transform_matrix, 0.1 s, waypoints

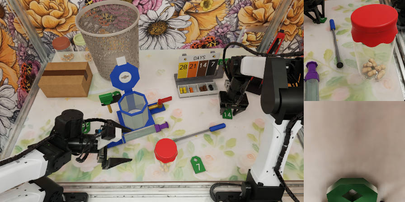R 343 -315 16, -12 1 -99, -13 -99 0, 50. L 152 75 125, 11 -93 -34, -99 -7 -14, 95. Camera -123 -23 721, 60 3 -80, 0 -100 -3
right matrix: 0.985 -0.127 -0.116 0.343 -0.126 -0.992 0.013 -0.315 -0.116 0.002 -0.993 0.016; gripper: 0.050
left matrix: -0.112 -0.987 0.113 0.152 -0.353 -0.067 -0.933 0.075 0.929 -0.144 -0.341 0.125; gripper: 0.095

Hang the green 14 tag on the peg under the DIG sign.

right matrix: 0.987 -0.121 -0.107 0.340 -0.120 -0.993 0.017 -0.314 -0.108 -0.004 -0.994 0.011; gripper: 0.034
left matrix: -0.115 -0.987 0.113 0.152 -0.353 -0.066 -0.933 0.075 0.928 -0.147 -0.341 0.125
